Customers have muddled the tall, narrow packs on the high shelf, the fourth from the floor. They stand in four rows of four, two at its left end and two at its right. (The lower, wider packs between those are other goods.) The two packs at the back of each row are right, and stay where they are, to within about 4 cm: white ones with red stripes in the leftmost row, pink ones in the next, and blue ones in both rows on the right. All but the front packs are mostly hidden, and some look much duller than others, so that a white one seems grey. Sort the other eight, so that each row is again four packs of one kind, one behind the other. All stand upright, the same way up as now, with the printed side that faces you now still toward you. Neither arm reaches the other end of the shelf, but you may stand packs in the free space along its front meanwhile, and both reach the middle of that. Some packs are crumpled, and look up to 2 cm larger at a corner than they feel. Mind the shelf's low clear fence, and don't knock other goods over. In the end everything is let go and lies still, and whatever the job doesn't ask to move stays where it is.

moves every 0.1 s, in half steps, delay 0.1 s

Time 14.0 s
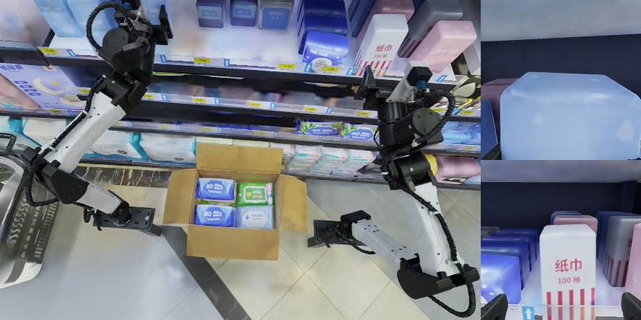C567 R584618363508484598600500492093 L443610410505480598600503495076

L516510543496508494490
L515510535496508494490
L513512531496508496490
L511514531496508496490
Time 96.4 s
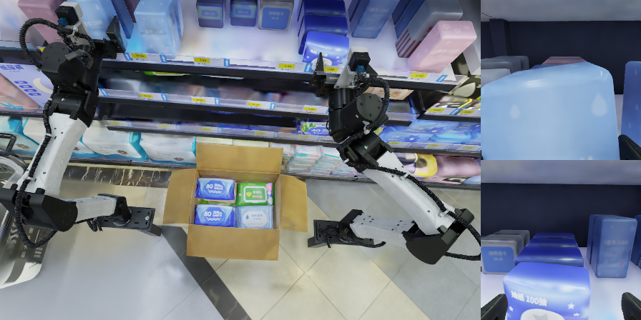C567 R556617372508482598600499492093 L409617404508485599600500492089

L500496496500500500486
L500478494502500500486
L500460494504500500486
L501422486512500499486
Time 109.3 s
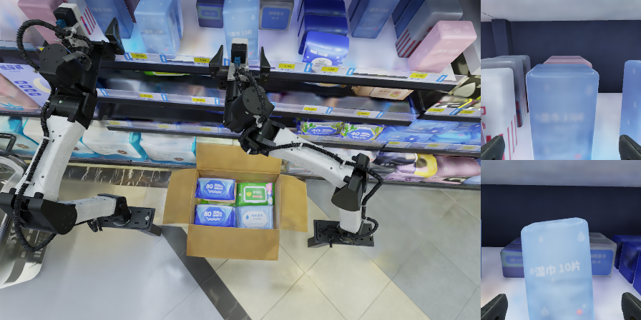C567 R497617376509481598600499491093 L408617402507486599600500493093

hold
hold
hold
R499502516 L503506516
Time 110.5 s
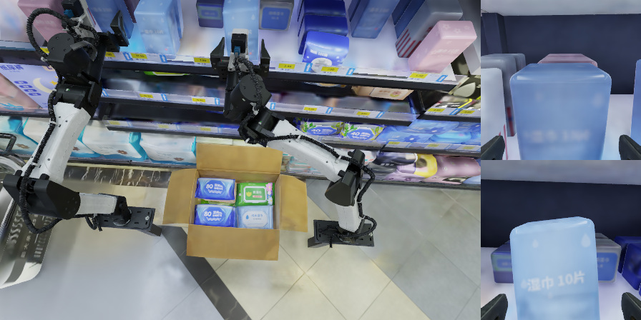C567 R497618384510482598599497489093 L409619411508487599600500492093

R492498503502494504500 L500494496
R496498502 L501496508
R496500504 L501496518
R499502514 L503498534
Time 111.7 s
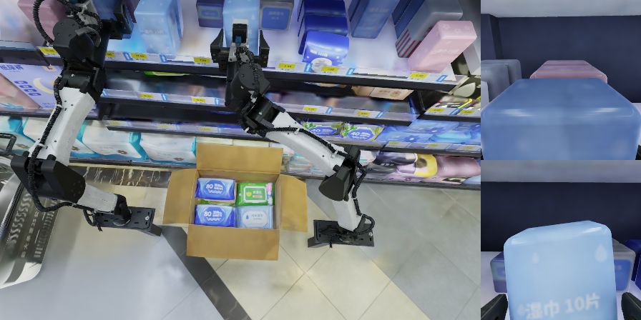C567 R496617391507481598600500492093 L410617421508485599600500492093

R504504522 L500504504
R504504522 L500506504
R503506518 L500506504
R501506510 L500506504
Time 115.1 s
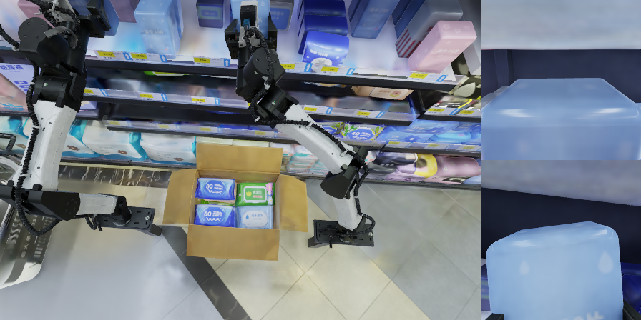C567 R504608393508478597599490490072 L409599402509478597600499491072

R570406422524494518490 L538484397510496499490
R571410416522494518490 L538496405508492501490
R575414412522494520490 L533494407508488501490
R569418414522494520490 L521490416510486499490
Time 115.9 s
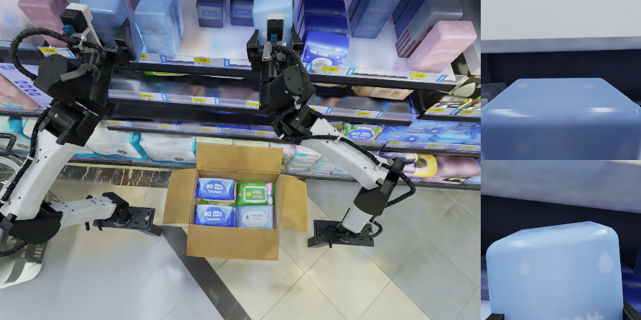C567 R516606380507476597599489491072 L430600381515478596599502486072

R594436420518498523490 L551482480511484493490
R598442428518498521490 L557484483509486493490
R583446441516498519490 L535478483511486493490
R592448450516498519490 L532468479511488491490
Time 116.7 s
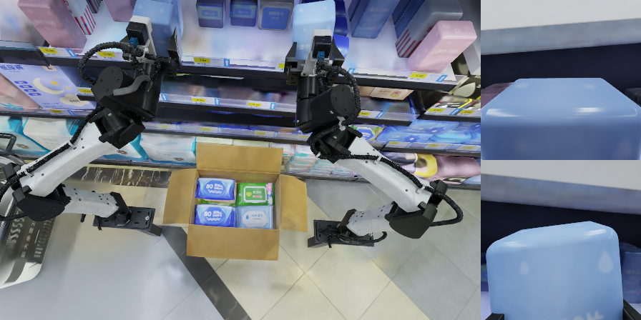C567 R536604370510475596599492488072 L454604379512478597599507489072

R581464465513486513490 L530460479511492487490
R588478471511486507490 L544458478511494485490
R570476470511488507490 L534462479511496487490
R569472466513486509490 L536470495509496489490
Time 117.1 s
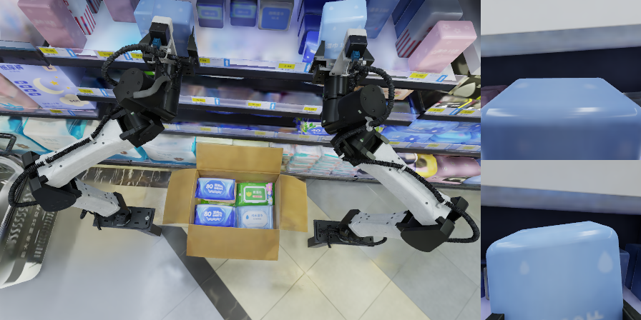C567 R552602369513474596599495485072 L466603379511476596599506491073

R569472464513484509490 L535470509507496489490
R586478467511486507490 L544466519507496489490
R569474464511486509490 L535470511507498491490
R561472461513484509490 L539476515505500494490
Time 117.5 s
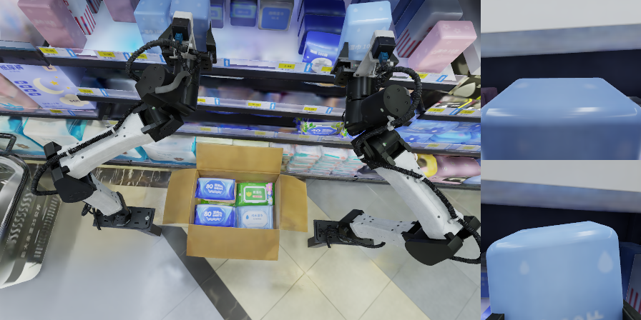C567 R565603369514475596599495484072 L475602383509475596600505492073

R557474463515482509490 L546474520505500494490
R570478468513484507490 L557470529505500492490
R553476466513486507490 L544480520504500496490
R542468474515484509490 L550494524
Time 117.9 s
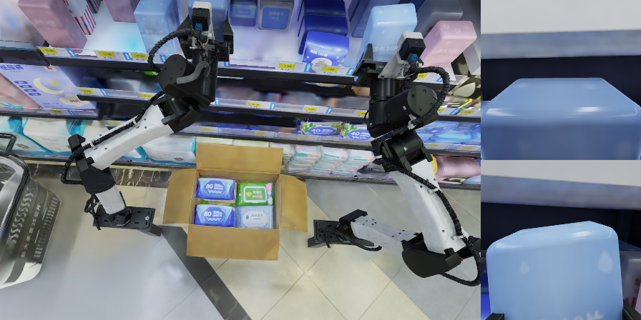C567 R578604369515476596599495484072 L484600388507473596600501493073

R537466485517482509490 L554500528
R533466491517482507490 L552496526
R527464512519486507490 L546518522496502502490
R507462534520484504490 L538534517490502505490
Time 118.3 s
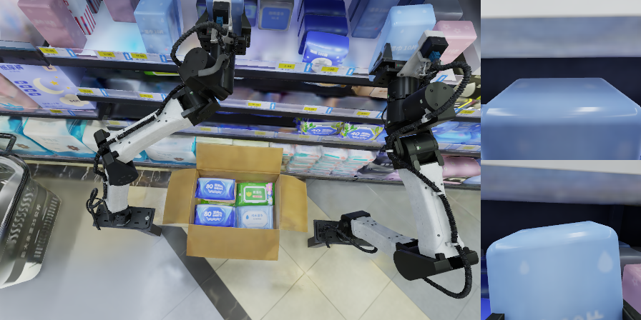C567 R587605370515478596599497484072 L492601392507472596600500493073

R500458552520484504490 L531540514488502503490
R500448554527486506490 L527542508488502501490
R498442546530488504490 L525544506488500499490
R496448546528490504490 L524548502488500499490
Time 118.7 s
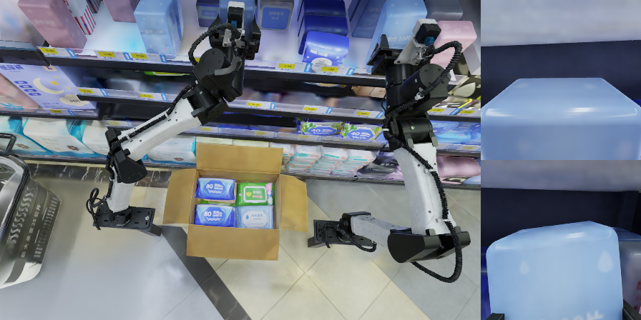C567 R590610384511482598599498488072 L498609396508478597600503492073

R494448529528492502490 L518538501490500499490
R496440522528494504490 L514530499492500499490
R499422514533496505490 L512526495494500498490
R502434524526496504490 L514526495494500498490
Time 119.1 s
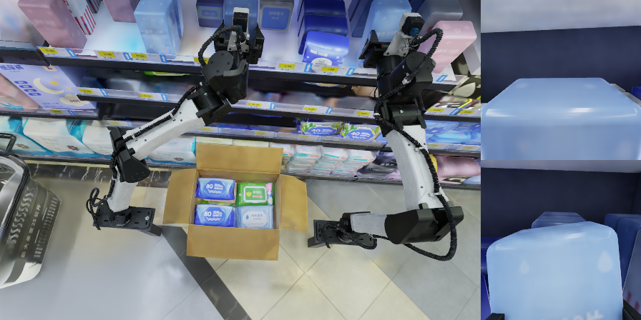C567 R590618396509487599599497490072 L500614398508482598600503493073

R501438518524496504490 L514524495
R501448512522496504490 L513524493
R499458508518496503490 L513520493
R499464508516496503490 L511514491
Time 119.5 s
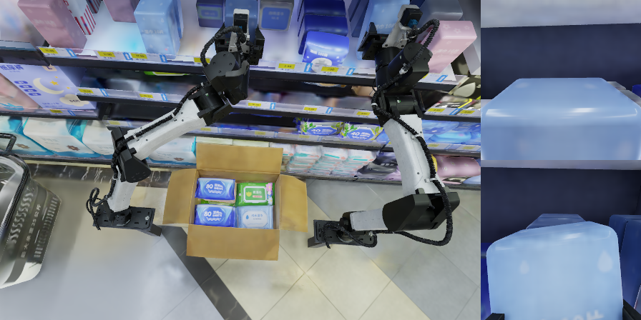C567 R591618403510487599600499490072 L501616399507483598600501493073

R499470508514498501490 L511512491
R498474506512498501490 L511512491
R498474502510498501490 L509512491
R498480498510498501490 L509510493
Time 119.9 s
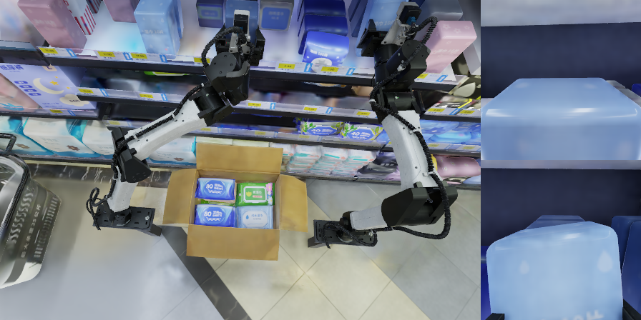C567 R591618406509485598600500490072 L501617398507484598600501493073

R498486496508498501490 L504506498
R498492496508498501490
R498498498508498501490
R500502498506498502490
R498502498506498502490
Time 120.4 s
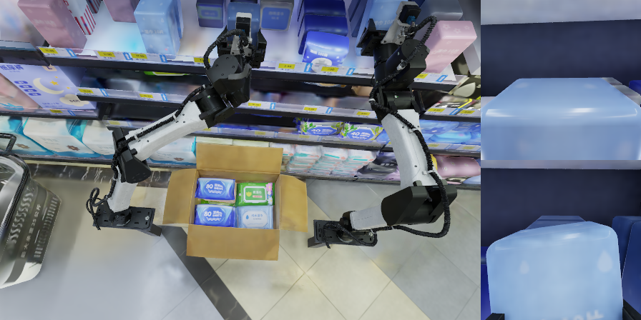C567 R591618406509485598600500490072 L502618398508484598600502493073

R498502498506498502490
hold
hold
hold
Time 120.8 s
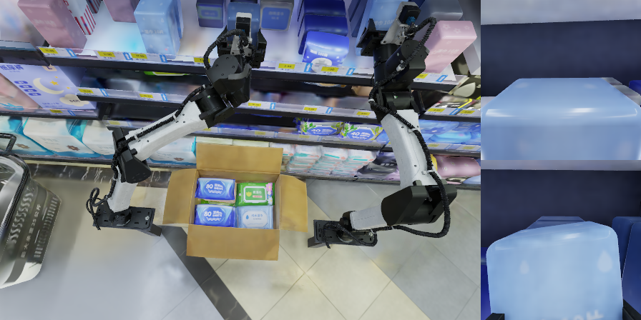C567 R591618406509484598600500490072 L502618398508484598600502493073

hold
hold
hold
hold
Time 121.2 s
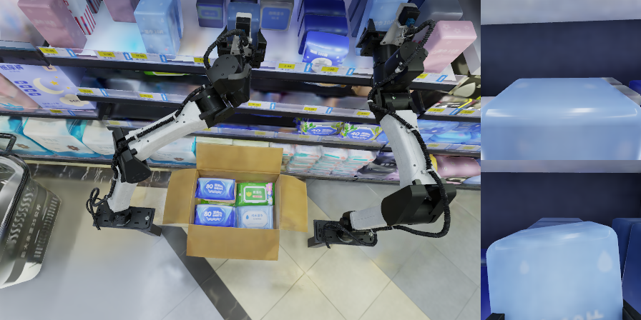C567 R591618406509482598600500491072 L502618398508484598600502493073

hold
hold
hold
hold
R500500496498498502522 L498500498500500500522
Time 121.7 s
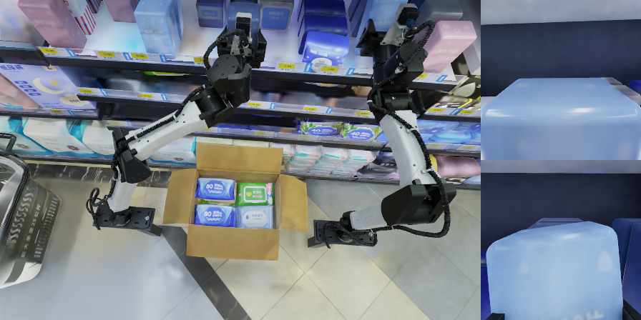C567 R591618406509482598600500491072 L502618398508484598600502493073

R500500494498498500522 L496500496500500500522
R499500492498500500516 L496500496500500500516
R501494492 L494494495
R502486480 L489484493
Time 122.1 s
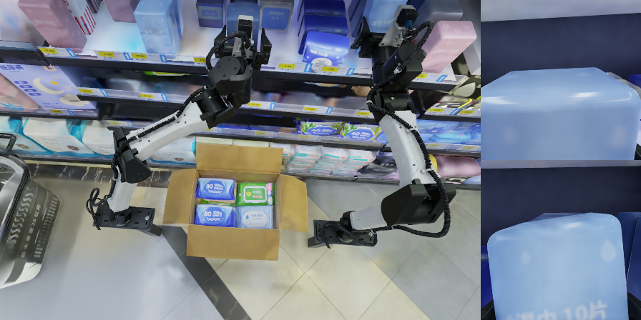C567 R590620407508484598600502492093 L503620398508486599600504493093

R504480470 L489482493
R502478448 L487480493
R498470430506502498500 L487478493503500494500
R497466414506502498500 L483478483
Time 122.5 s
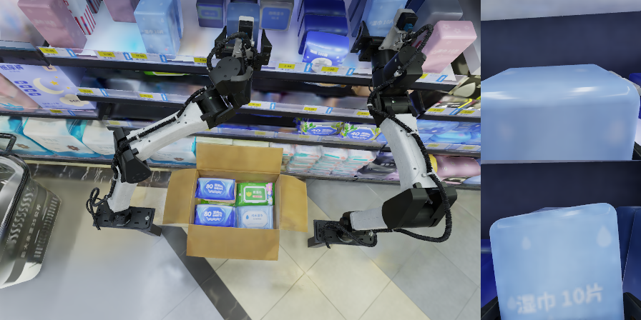C567 R590622404508486599600502492093 L503620398508486599600504492093

R496464406506502498500 L478478474
R496472402506504496500 L477476464
R494482402504504496500 L479472460502498494500
R492490424 L481474467
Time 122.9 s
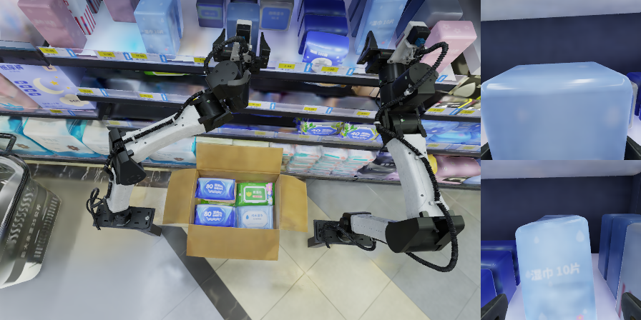C567 R590618389507483598600502493093 L502620394509486599600503491093

R488492427500506496500 L481480465
R486496425498508496500 L483488461
R489500437498508496500 L483490467
R470496452500510494500 L483484459
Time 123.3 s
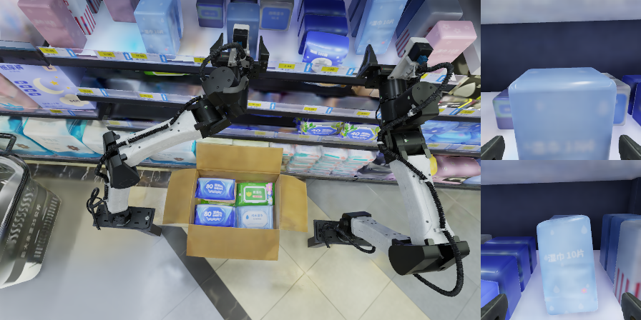C567 R587617377505482598600503496093 L501618388509485599600502491093

R452496472500512494500 L480482455
R455502488497512492500 L479484464
R457502495497516492500 L462484475
R456498502497518492500 L443488491
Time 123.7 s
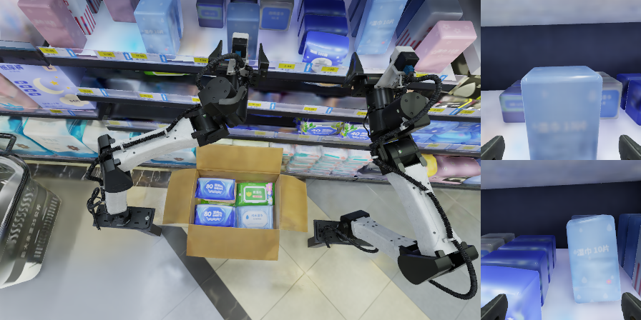C567 R576617372501482598600504499093 L500617382509485598600502491093

R436496505499518492500 L427490496
R454486504503516494500 L440484499
R464468499510520495500 L430484506
R461454493512520499500 L421490513
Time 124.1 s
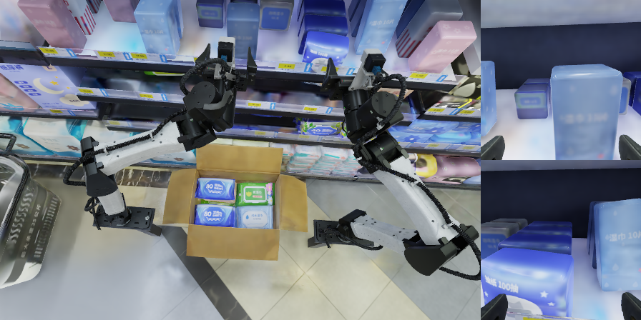C567 R564623374501488599600500499093 L492617379509485598600502491093

R441450493514516501500 L409498517
R457450491512514501500 L431492514
R463452493512518501500 L435488511504504498500
R457452493512518501500 L437496511502506500500
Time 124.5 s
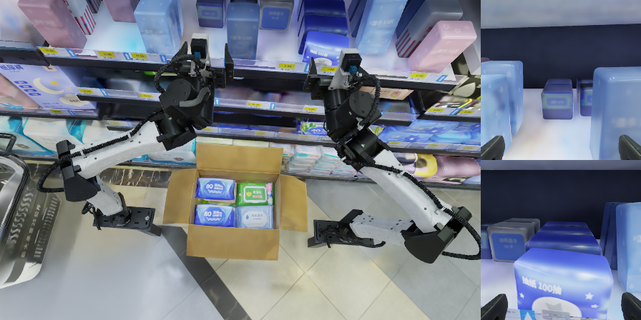C567 R553623375501487599600499498093 L478616380505485599600501495093

R435452493512514501500 L429506514500506504500
R454460496510514501500 L445502513500506504500
R455462496508514501500 L445502511500506504500
R453458494508514503500 L445508513498508506500
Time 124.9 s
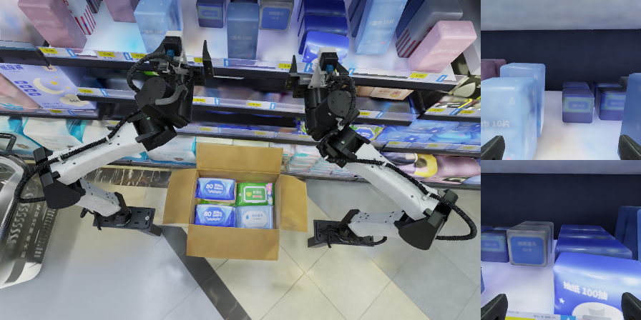C567 R541622375502486599600498497093 L466614381504483598600499495093

R433456493508512503500 L435518517497508508500
R449464494508512501500 L449512514497506506500
R450472496506512500500 L449510510497508506500
R448470496506514500500 L449514512497508506500
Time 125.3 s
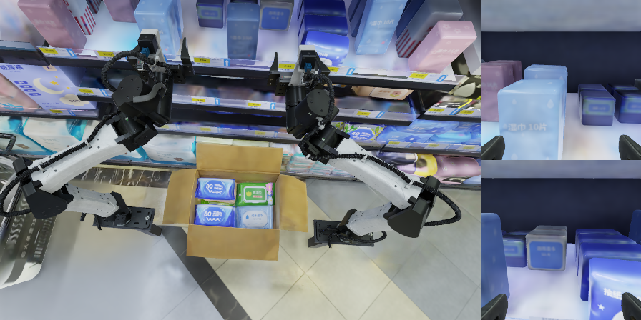C567 R529621375503484599600499497093 L454614381504482598600498496093

R429466496506512502500 L435522517495508508500
R443472495504510500500 L451516514495508508500
R443478495502510500500 L453514510495510506500
R441478495502510500500 L453518512495510506500
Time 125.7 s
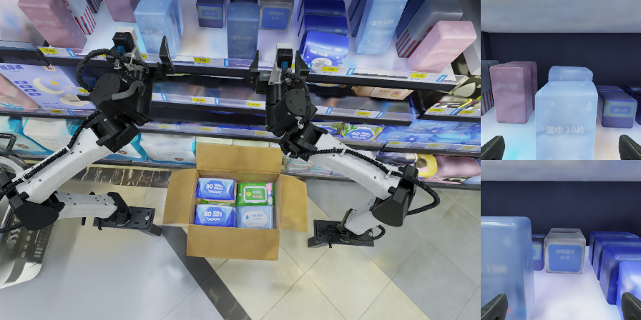C567 R518620376504482598600499496093 L442613382504482598600498496093

R425474496502510500500 L437524517493508509500
R439484495502508498500 L455522514493508507500
R442490497500508496500 L455518512495510506500
R444490497500510496500 L451520512492512505500
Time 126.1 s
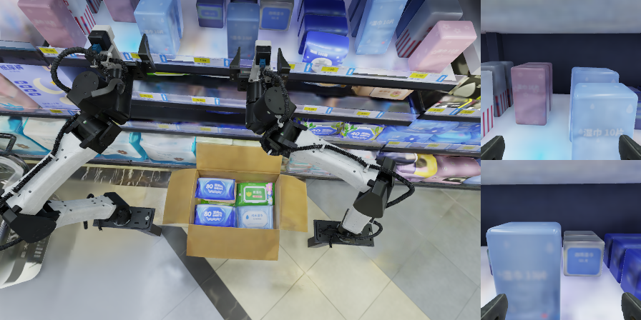C567 R507619377505482598600500495093 L430613383503482598600499496093

R431484496500508498500 L431524518493508507500
R445490492500508496500 L457520512492510505500
R471496492498508494500 L461518509492512505500
R493498493497508492500 L457522512492514503500
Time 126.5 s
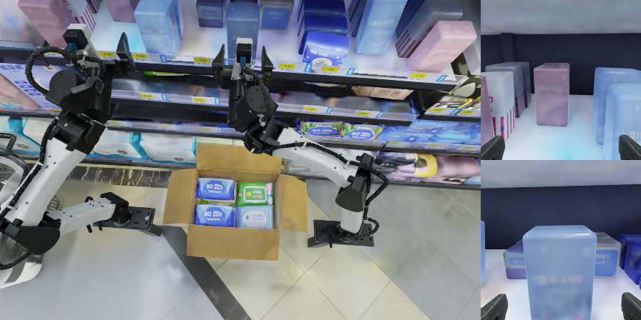C567 R498617377506481598600502495093 L418614384501481598600499499093

R501492492498508494500 L433524516492510503500
R501492492500506494500 L455520512492512503500
R499492492500506494500 L463516509492514503500
R498494494500504496500 L457516512492516501500
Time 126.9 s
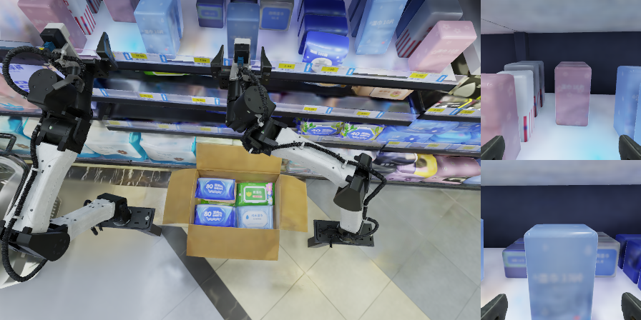C567 R497617377507481598600500493093 L406614385502482598600500498093

R496498494 L435516513492512501500
R496504498 L454514508494512498500
R496506500 L462512507494516498500
R496506502 L458510507494516498500
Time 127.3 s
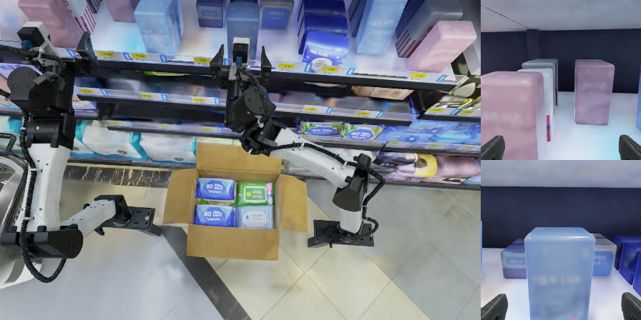C567 R497616376508481598600499491093 L395615387502483599600500498093

R498504500 L441510511494512498500
R498502500 L453510512496512498500
L469510517496514498500
L475504516498514498500
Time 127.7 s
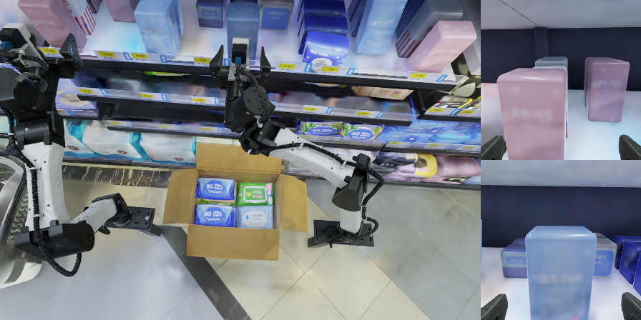C567 R497617376508481598600499491093 L385616386503485599600499497093

L473500516500510498500
L473496514500508500500
L479494512502508500500
L479490510502506500500
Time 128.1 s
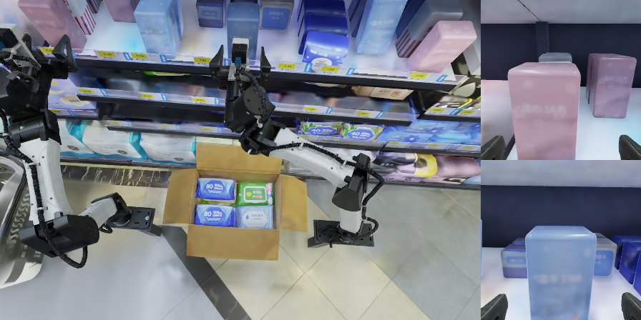C567 R497617376509481598600499491093 L380618387505486599600498495093

L481488510504506500500
L479488510
L479488510
L483488509
